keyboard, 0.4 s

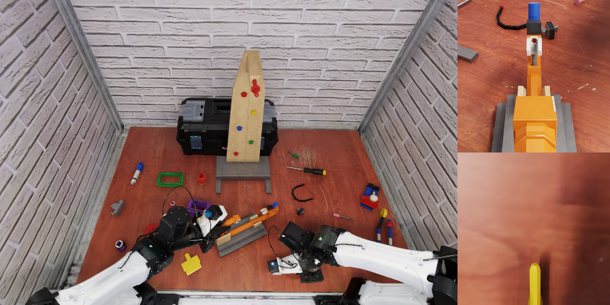R 238 859 216, -1 100 0, -8 0 100, 3. L -3 748 316, 83 38 41, 45 0 -89, 16. Camera 887, 1 78 63, 100 -1 0

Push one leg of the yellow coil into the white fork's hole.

R> d1 r32 s1 e1 x3 L> x7
